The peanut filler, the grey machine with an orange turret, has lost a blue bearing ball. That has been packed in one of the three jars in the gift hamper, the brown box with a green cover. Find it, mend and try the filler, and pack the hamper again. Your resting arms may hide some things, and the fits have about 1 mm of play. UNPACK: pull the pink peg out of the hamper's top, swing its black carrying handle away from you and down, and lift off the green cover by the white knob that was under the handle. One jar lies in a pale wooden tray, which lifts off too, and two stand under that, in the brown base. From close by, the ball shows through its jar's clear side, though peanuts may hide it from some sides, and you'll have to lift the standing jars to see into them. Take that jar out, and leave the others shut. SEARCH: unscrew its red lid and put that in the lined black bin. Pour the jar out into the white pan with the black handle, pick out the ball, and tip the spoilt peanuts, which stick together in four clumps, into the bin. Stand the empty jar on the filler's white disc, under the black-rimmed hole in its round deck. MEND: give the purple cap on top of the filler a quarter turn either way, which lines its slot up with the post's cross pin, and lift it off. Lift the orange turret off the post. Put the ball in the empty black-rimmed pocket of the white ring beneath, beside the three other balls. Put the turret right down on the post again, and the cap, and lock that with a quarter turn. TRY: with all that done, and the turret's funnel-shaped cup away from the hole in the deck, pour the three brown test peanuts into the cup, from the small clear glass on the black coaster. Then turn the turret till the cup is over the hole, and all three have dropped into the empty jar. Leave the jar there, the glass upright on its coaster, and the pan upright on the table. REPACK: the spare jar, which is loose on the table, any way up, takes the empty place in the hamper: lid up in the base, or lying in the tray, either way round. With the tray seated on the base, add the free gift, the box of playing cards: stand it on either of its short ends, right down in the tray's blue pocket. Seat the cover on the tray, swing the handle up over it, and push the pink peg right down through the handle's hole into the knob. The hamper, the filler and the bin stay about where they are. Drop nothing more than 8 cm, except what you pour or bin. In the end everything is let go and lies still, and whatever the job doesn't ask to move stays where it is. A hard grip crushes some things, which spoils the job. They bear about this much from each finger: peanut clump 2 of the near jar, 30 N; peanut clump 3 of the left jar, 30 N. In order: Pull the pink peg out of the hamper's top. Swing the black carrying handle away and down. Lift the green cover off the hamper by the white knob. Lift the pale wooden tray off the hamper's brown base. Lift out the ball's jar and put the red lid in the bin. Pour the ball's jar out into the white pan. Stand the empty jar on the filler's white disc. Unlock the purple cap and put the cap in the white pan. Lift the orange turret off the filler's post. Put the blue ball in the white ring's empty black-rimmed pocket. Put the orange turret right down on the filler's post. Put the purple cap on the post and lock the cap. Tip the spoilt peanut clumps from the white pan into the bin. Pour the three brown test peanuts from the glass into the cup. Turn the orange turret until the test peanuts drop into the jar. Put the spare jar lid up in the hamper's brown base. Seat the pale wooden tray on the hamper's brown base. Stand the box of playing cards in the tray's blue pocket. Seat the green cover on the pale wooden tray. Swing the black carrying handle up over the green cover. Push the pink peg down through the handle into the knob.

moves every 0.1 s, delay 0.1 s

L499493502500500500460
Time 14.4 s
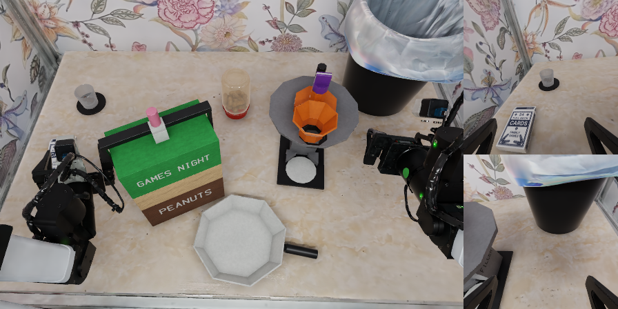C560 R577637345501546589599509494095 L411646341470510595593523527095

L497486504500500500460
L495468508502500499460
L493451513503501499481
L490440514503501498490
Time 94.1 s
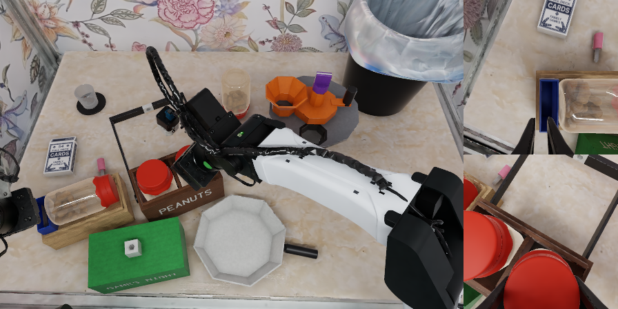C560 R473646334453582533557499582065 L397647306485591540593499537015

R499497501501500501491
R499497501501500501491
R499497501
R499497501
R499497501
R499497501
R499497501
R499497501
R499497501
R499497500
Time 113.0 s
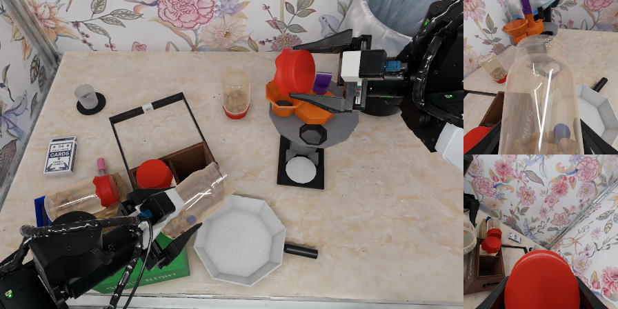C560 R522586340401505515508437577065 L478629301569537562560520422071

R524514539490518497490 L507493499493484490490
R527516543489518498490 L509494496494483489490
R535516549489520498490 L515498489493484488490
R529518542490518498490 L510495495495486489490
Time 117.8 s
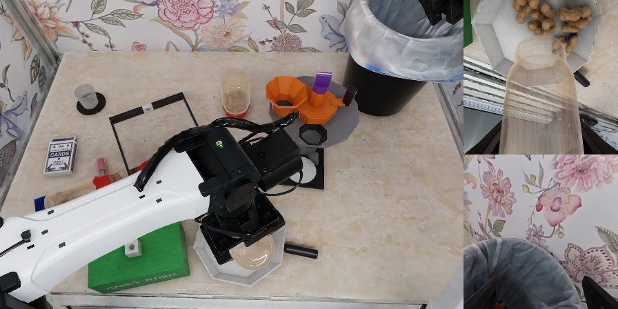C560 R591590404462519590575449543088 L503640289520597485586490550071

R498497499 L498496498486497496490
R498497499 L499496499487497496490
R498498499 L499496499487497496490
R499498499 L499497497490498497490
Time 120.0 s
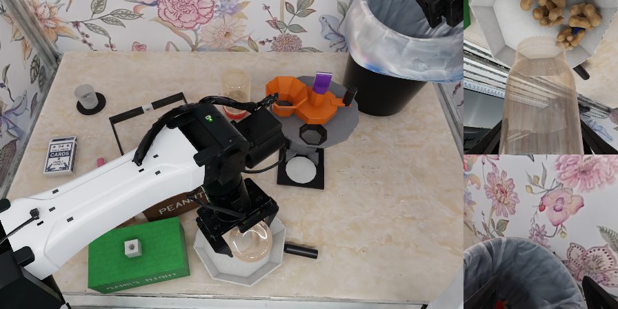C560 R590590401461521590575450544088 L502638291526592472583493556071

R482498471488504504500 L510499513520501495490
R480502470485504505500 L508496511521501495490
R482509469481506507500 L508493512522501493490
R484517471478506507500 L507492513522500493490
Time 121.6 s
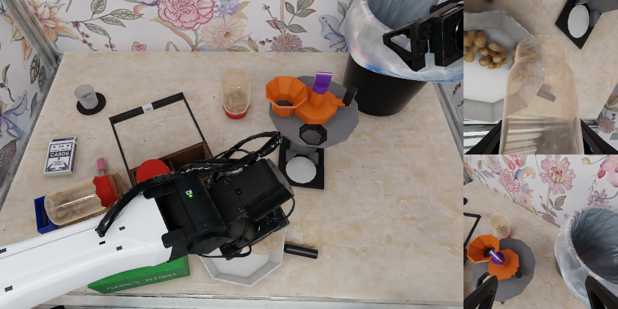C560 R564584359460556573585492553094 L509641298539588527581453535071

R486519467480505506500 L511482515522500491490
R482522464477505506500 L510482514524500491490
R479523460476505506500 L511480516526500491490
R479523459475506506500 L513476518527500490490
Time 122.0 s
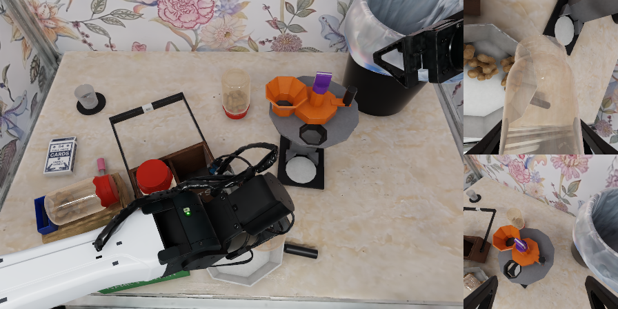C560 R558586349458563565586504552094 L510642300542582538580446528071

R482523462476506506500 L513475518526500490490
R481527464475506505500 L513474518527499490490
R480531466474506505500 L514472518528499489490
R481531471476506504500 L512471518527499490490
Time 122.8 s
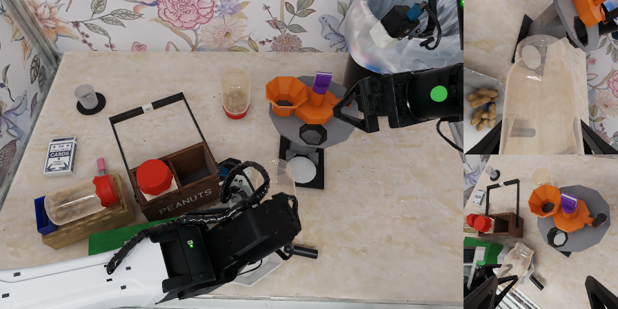C560 R543598330451577540585532542094 L516639307550558564575434502071

R491522497489506501500 L517467520530499491490
R494518499492504500500 L520469523533499492490
R496511501494503500500 L521469525534498493490
R499505503497503499500 L521465525535498494490
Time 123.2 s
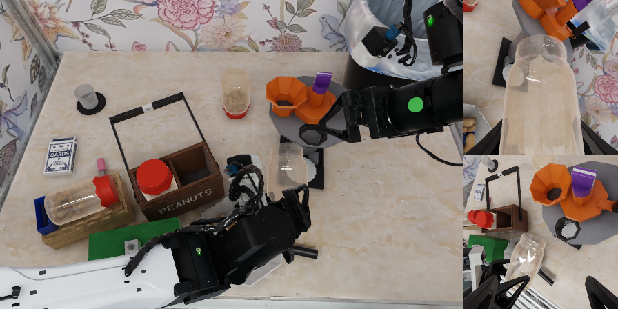C560 R539603328450580534585538536094 L522635312553540575572432485071

R500504503497502499500 L520462524534498494490
R500504503498502499500 L513463517527498493490
R500505502498501498500 L509465516524497493490
R500504502 L506465516522497493490
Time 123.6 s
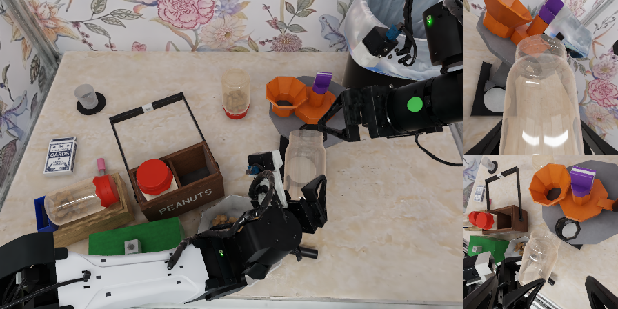C560 R539603328451580534586538534094 L529632318555520581572439466071

R500504502 L506468517521497493490
R500504502 L506470515519497493490
R500502502 L505468511516497492490
L504467508514498492490
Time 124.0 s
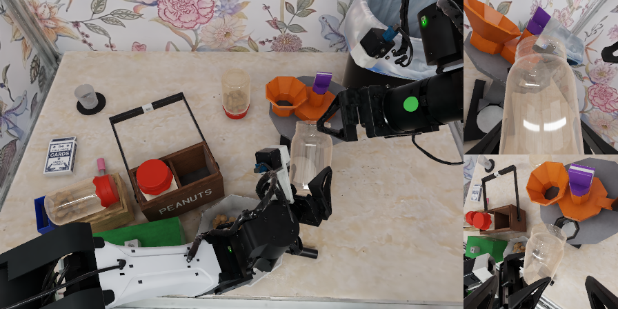C560 R539605328452581533587538533094 L532632323555509583572445458071

L503468508513498492490
L502472509512498492490
L503476509511498493490
L502477507510498493490
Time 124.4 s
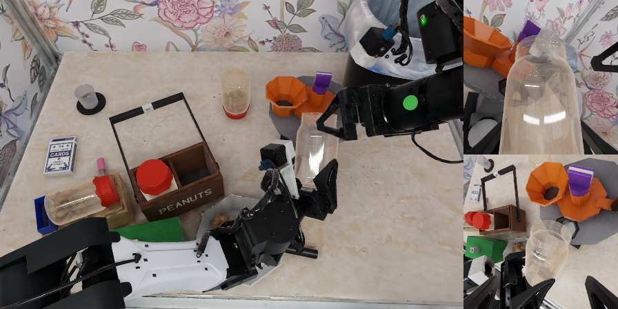C560 R539605329452581533587537533094 L534629325554503584572447455071

L501477504509499493490
L499477501507499493490
L498478500506499493490
L498480500506499493490
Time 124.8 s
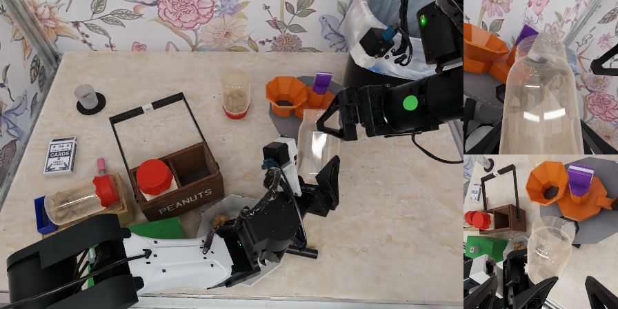C560 R539605328452581533587537533094 L534629326554500584572448454071

L498480500505499493490
L498482500505499494490
L499486500503499495490
L499490500502500496490
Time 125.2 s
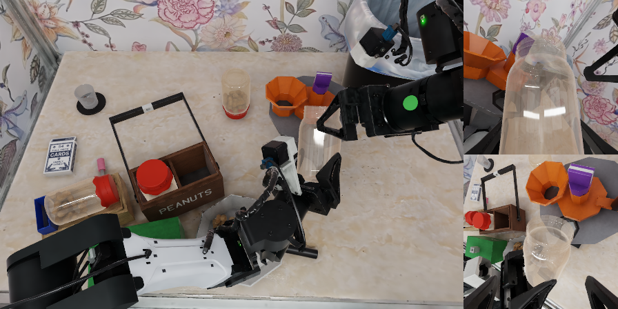C560 R539605328452581533587537533094 L534625326554495584570447452071

L499494500
hold
hold
hold
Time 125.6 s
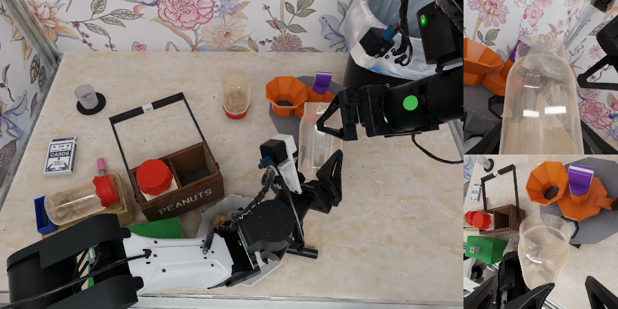C560 R539605328452581533587537533094 L535623326554492584568446451071

hold
R498504502
R495508504499501501500
R491516507
R490522510
R490525510
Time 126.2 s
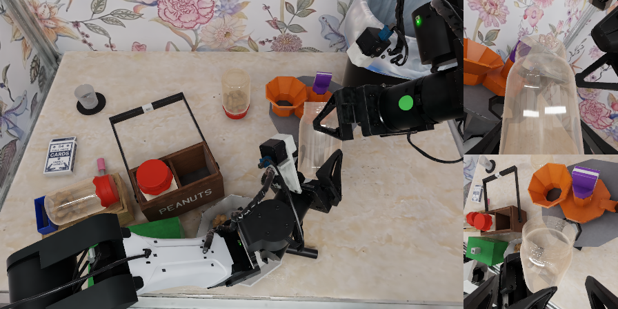C560 R538606329451581533586538534094 L534623326554492584568446451071

R494518510
R495515509
R496514509
R496516507499502500500
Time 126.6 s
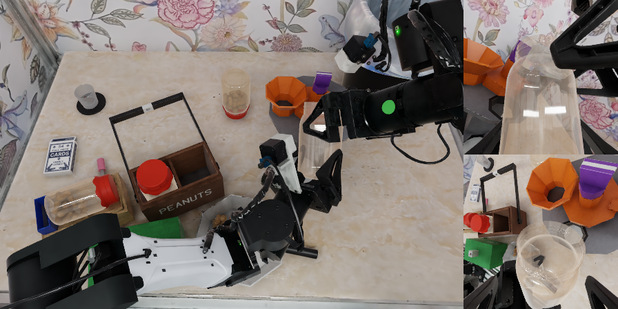C560 R535610331451581533586539533094 L534623326554492584569446451071

R497516507
R497515507
R498513505
R498513504
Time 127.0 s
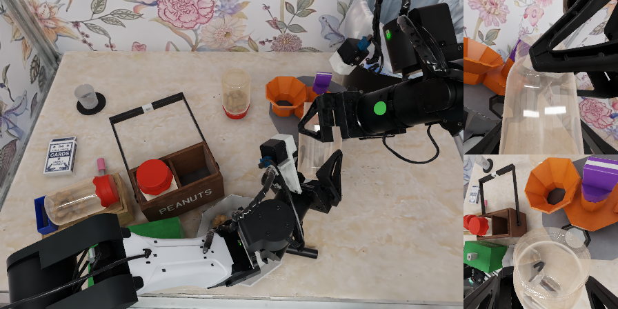C560 R533613333451580533586539533094 L534624326554493584569446451071

R498514504
R499513504
R500512503
R501510502
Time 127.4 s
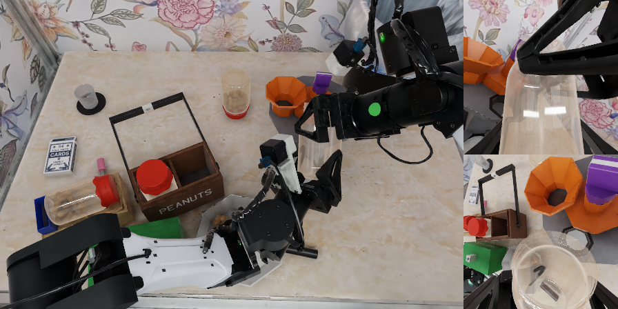C560 R533614334450580533586540533094 L534624326554493584569446452071

R502509501
R502509501499502499494
R502509501499502499494
R502507501499501499488
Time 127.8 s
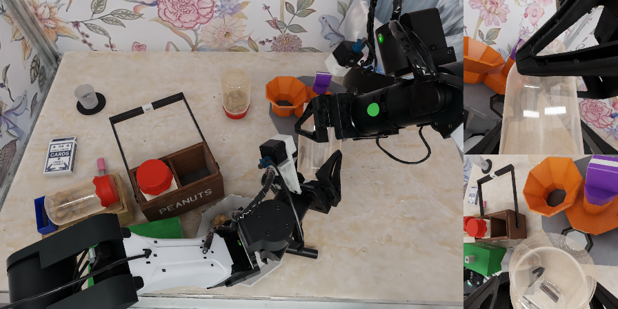C560 R533615334451581533586539532090 L534624326554493584569446452071

R501502501500501500488
R500500501500500500488
R500500500500500500488
R500500499500500500488
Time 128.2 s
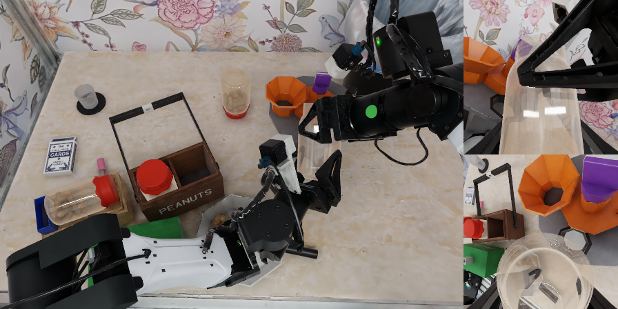C560 R533616334452581533587539531073 L534624326553493584569446452071

R500501499500500500488
R500500499500500500494
R500500499500500500494
R500500499500500500494
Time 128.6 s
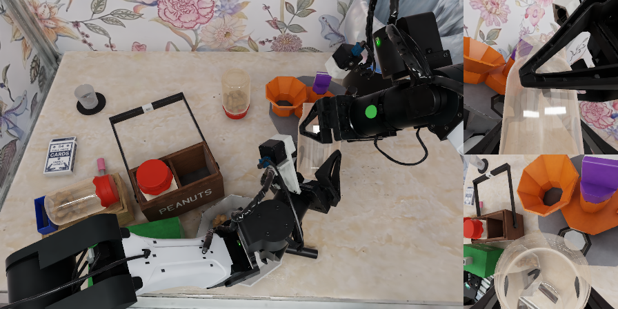C560 R533616334452581533587539531072 L534624326553493584569446452071

R500500499500500500504
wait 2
L501499500501500500522
L501499500501500500522
L501499500501500500520
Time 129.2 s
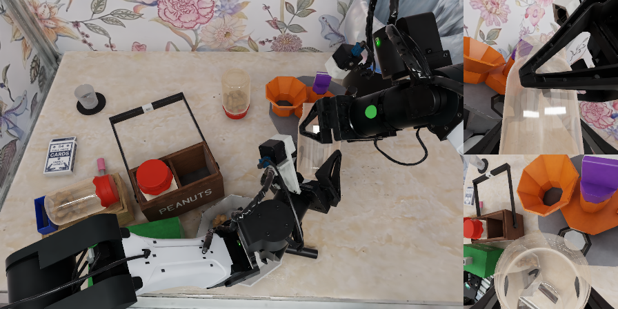C560 R533617334452581533587539531072 L534624326553493584569446452091

R500497500
R500497500
R500497500
R500497500
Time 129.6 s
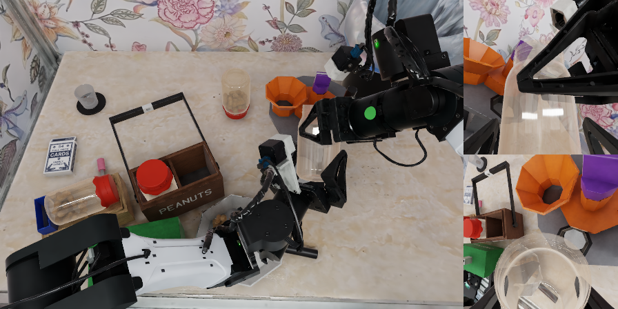C560 R533617334452581533587539531072 L534623326553492584569446452092

R500497500
R500497500 L497502494
R500497500 L493503487
R500497500 L486505476
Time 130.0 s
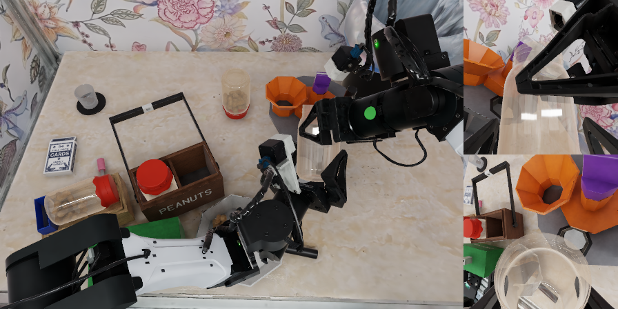C560 R533617334452581533587539531072 L533624326553492584569446451092

R500497500 L481504466
R500497500 L481499464
R500498501 L481497469
R499500499502501499500 L479497478
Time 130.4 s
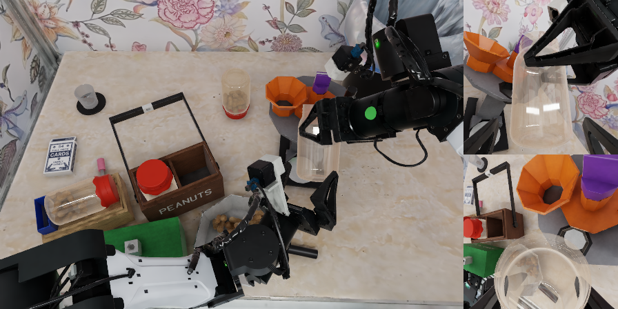C560 R533617334452581533587539531072 L529625316555493583568447450092

R498501497504502498500 L476499484
R497505494508504497500 L469497489
R498511492511507495500 L463494491
R499514494514510495500 L458492498
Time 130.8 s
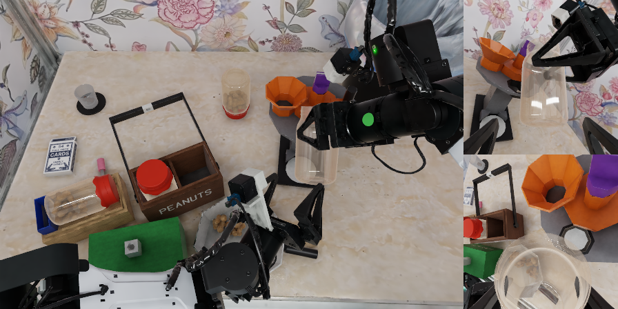C560 R532617331454581537588536532072 L521624311554492584568447450092

R499512499516512495500 L456491506
R500510504517513496500 L459494511
R501509508517513496500 L463499512498501503500
R503509508517513497500 L467503512497503505500
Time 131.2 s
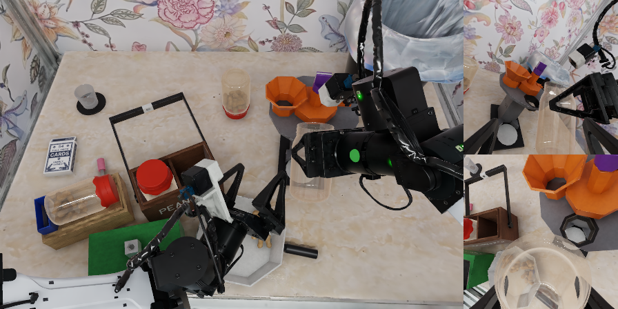C560 R530621326461577550592527530072 L506617314550488586568444452092

R503509508517514497500 L467505514497504505500
R504506508514512498500 L479509509496504505500
R504506508514512498500 L480512508496505505500
R505508508515512498500 L478513509495506505500
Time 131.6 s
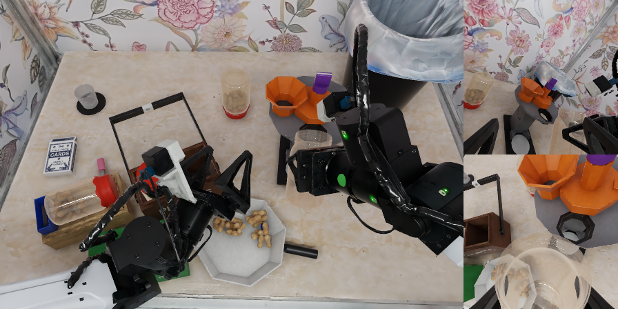C560 R530624324468571563595520525072 L494613320549487586569445453092

R504513503516512498500 L468512514495504505500
R504509505513510499500 L478510509496505503500
R505507506515511499500 L481512506495506503500
R506507507517512499500 L479517507494507504500
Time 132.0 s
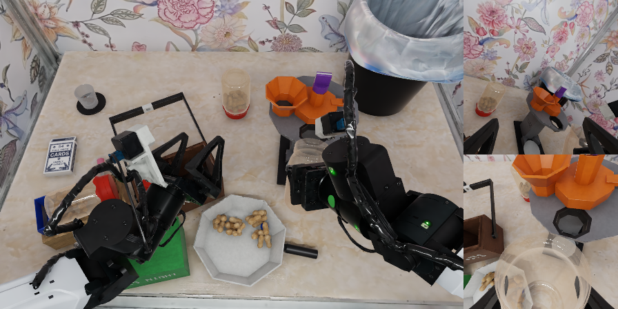C560 R530628323476563573597514520072 L483611326549487586570446452092

R505513502517513498500 L469516510494505503500
R506509504514511498500 L479513505495505502500
R507505507515512499500 L481515503495507502500
R508504508516513499500 L478517503494507502500
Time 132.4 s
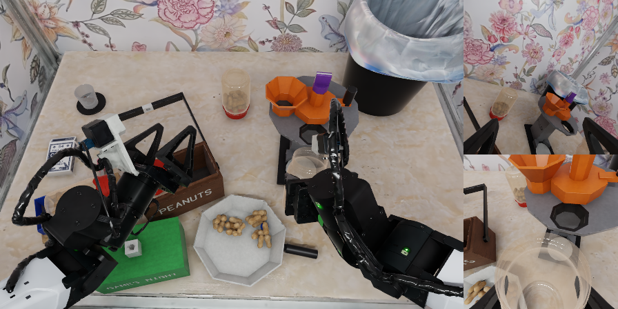C560 R530633321482555582598508516072 L472610330549487586570447452092

R508510505516514497500 L467517506494506502500
R507508505513512498500 L479515501494506501500
R508505508512513498500 L482515499494508501500
R509503509513513498500 L479517498494508501500
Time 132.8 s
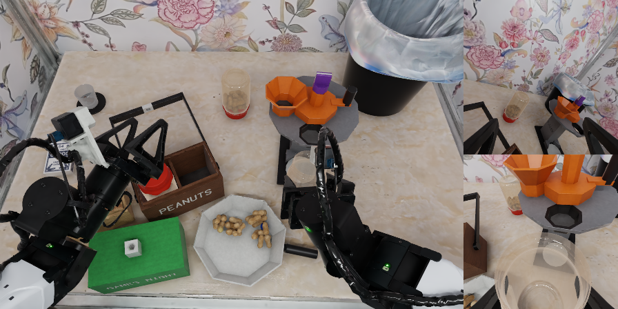C560 R530636321489546588599504510072 L461610333548488587572448453092

R509505508513513497500 L467517501494506501500
R509506506510511496500 L479516498494506500500
R509503507509511497500 L482515496494508499500
R509501508509511497500 L479514496494508499500
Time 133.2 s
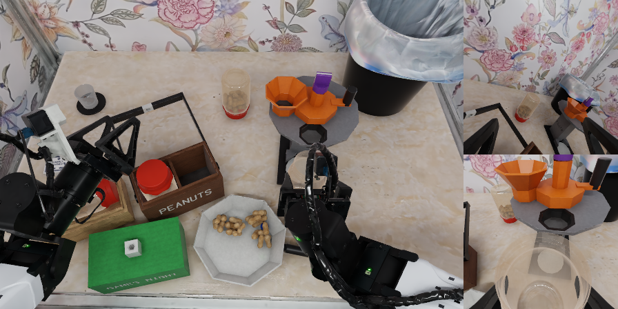C560 R530637323499537593600502501072 L449612335549489587572449453092

R509504508509511496500 L467513498495507499500
R508506505506509496500 L479512497495507498500
R508508504505508496500 L482510497495509498500
R508508504505507497500 L479506497497508498500
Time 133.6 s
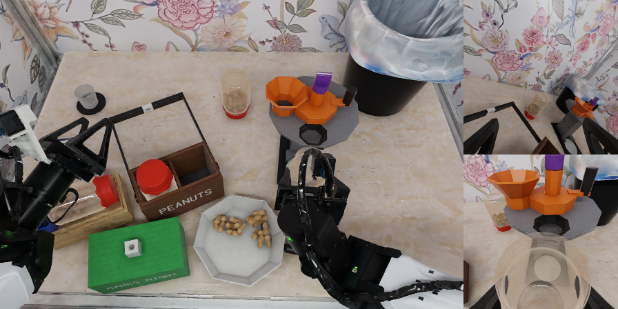C560 R531637324505531595600501494072 L437614335549492587572448454092

R508512504505507496500 L467503498498506498500
R508512502503506496500 L478499498499506498500
R507514501503505497500 L480493498500508499500
R506517501502504497500 L477490498501508500500
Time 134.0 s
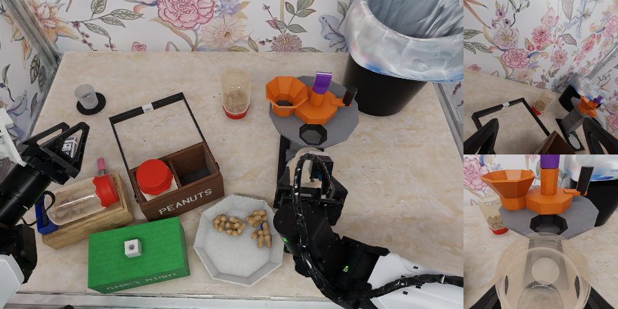C560 R531639325509528596600501491072 L426616335549494587571446455092

R506522501502504497500 L465491500501505499500
R506520500501503497500 L476495500500505499500
R506517500502503497500 L482496499500506499500
R506514500502503498500 L485494499500506499500
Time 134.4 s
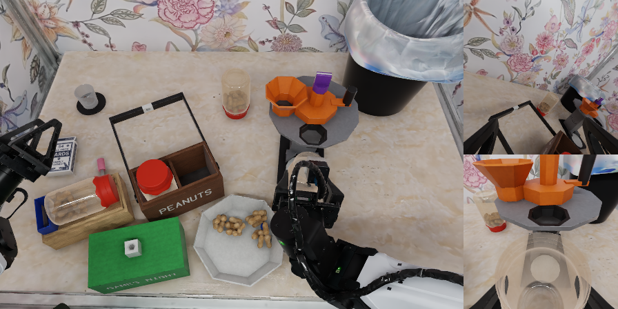C560 R531644326510528596599500490072 L415614336549493587572446455092

R506516500501503497500 L480495500500505499500
R507515499501503497500 L483496500499504499500
R507513499501503497500 L487498500499504498500
R507512498501502497500 L491498500499504498500
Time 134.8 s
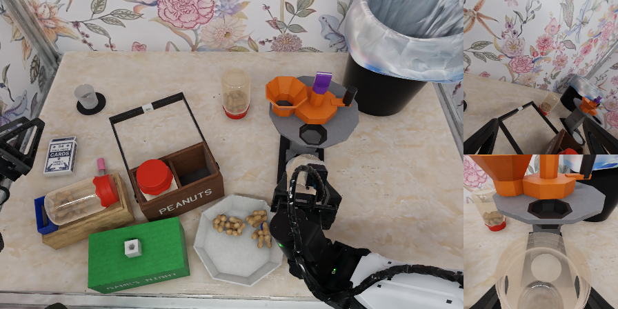C560 R531646326510527596599501489072 L409613336551492586571447453092

R507512498500502497500 L492499501499503498500
R507512498500502496500 L492499501498502498500
R507512498500502496500 L491499501
R507513498500502496500 L490499502498502498500
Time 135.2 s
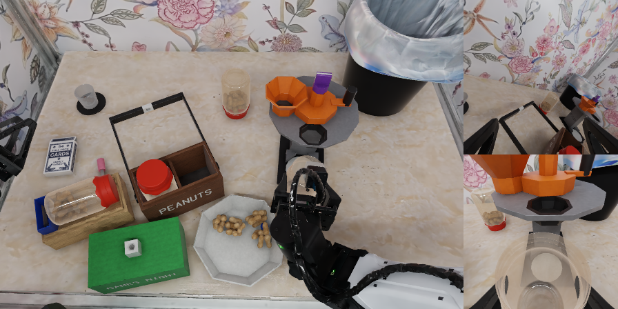C560 R531648326510526596599502489072 L406612336553492585570448451092

R507513498500502496500 L489501503498501497500
R507511498500502496500 L493502503498501497500
R507510498499502496500 L496501502498501497500
R507508498499502496500 L498501502498501497500
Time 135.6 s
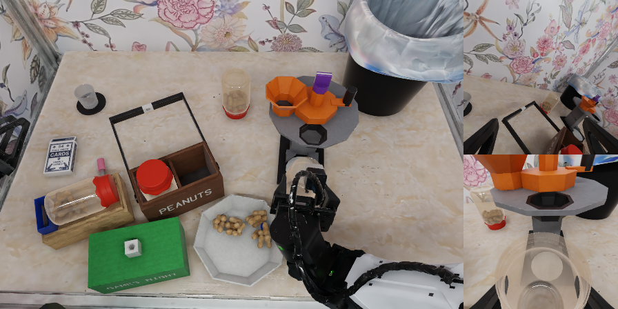C560 R531649326510526596599502489072 L404612336553492585570448451092

R507508498499502495500 L498501502498501497500
R507508498499502495500 L497501502498501497500
R507508498499502495500 L497501502498501497500
R507508498499502496500 L497502502
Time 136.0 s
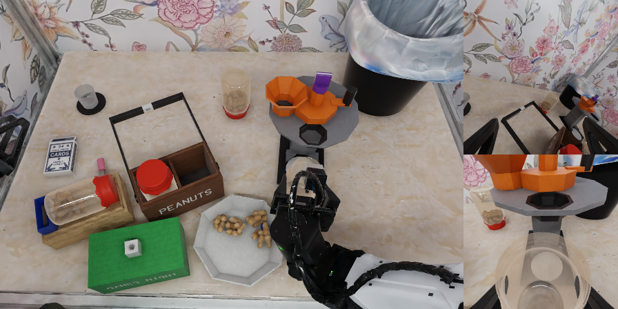C560 R531649326510526596599502489072 L404612336553492584569447451092

R506506498500502497500 L499501501
R503503499
hold
hold
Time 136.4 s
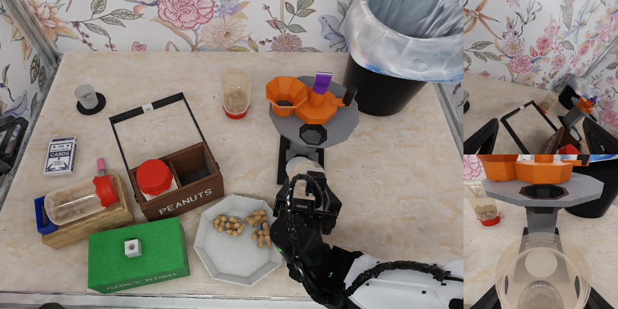C560 R533651325513527595599498487072 L403612336554492584568445452092

hold
hold
hold
hold
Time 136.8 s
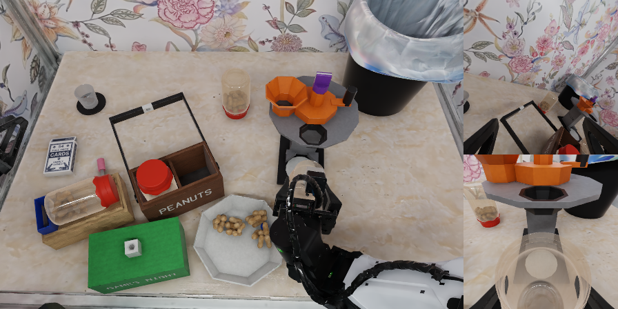C560 R533651326513526596599499487072 L403612336554492584568445452092

hold
R501500504
R501500508
R503500517
R503500525
R502498533500498501500
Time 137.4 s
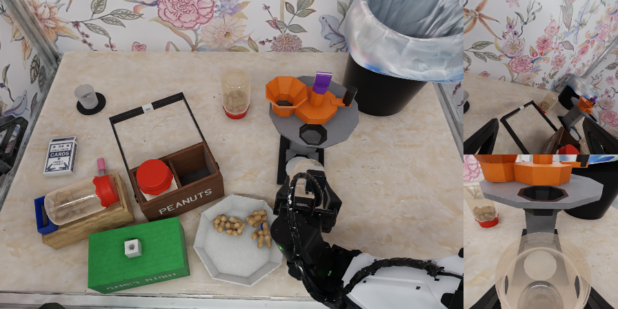C560 R534652327514526595599497486072 L403612336554492584568445452092

R497494535500496502500
R494494528500495502500
R492494524500494502500
R492495522501495502500
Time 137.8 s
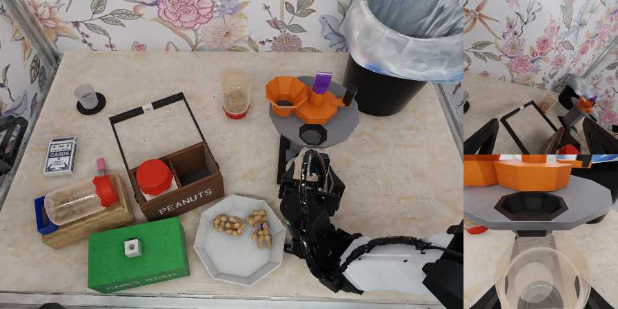C560 R537652336516527595599496485072 L403612336554492584568445452092

R493494523501496503500
R493494519501496503500
R494495516501496503500
R494495515501497503500
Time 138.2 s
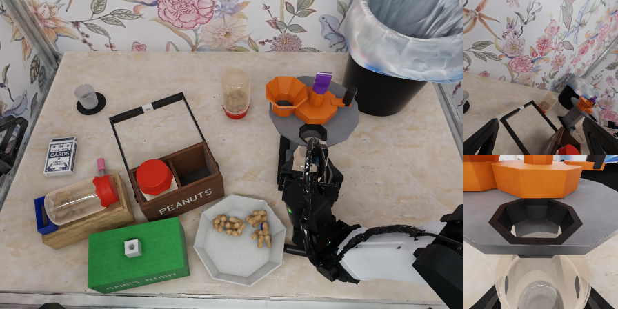C560 R537652340515527595599496486072 L403612336554492584568445452092

R495495516501497503500
R495495514501497502500
R495496513501497502500
R495498512501498502500
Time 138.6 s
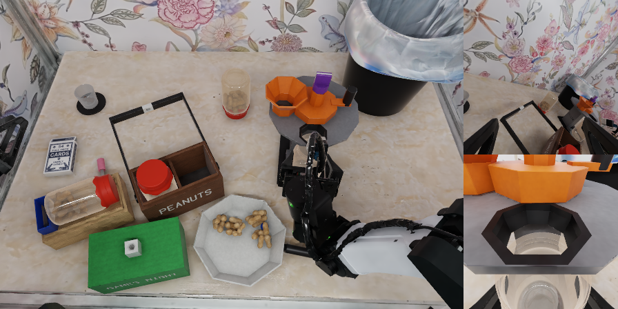C560 R537652342514527595599496487072 L403612336554492584568445452092

R495499511501498502500
R496499509500498502500
R496499507
R497499507
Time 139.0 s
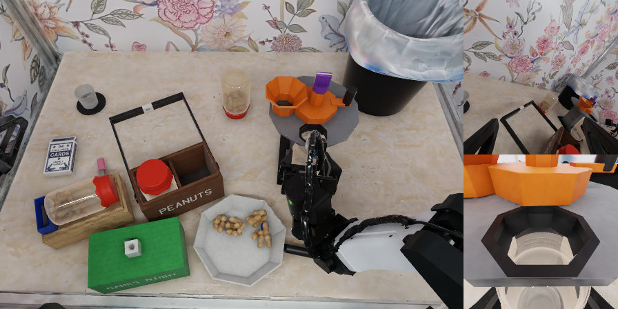C560 R536652344514526596599497486072 L403612336554492584568445452092

R496499507
R496500507
R497499505
R498500503
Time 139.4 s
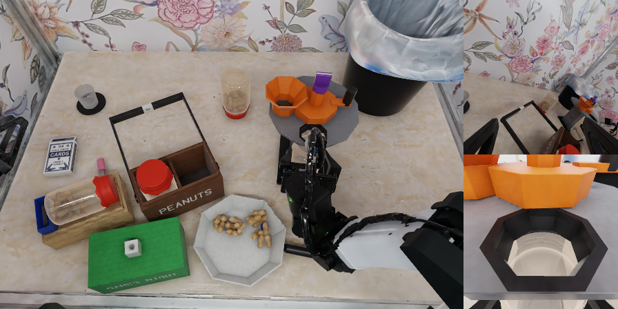C560 R536652345513526596599498487072 L403612336554492584568445451092

hold
hold
hold
hold
